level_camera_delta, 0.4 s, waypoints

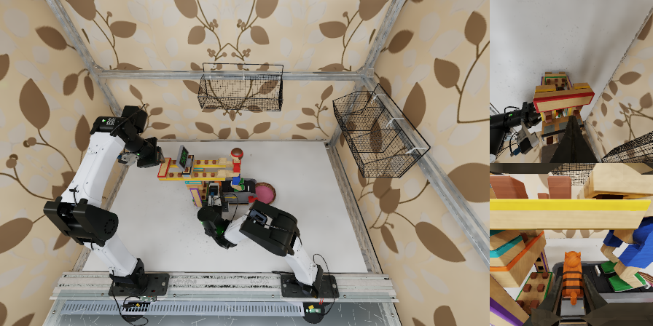R -118 738 448, -1 9 100, 100 1 1, 27. L -318 591 485, 19 94 29, -14 -26 96, 0. Camera 867, 0 78 63, 100 0 0

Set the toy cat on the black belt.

R499507513500499499475 L500501498499501500500
